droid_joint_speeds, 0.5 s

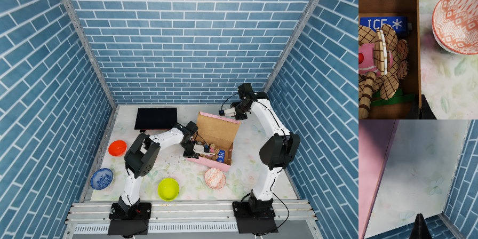R joints 5 112 113 -68 -2 -93, 456 -260 216, 38 6 -92, 91 13 39, 0. L joints -41 116 84 -45 31 63, 260 -42 74, -20 -51 -84, -95 32 3, 2. Camera -135 77 889, 64 -2 -77, -1 -100 1

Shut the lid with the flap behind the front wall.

[0.01, -0.01, -0.01, 0.00, 0.00, 0.01, 1.00, 0.00, 0.00, 0.00, 0.00, 0.00, 0.00, 1.00]
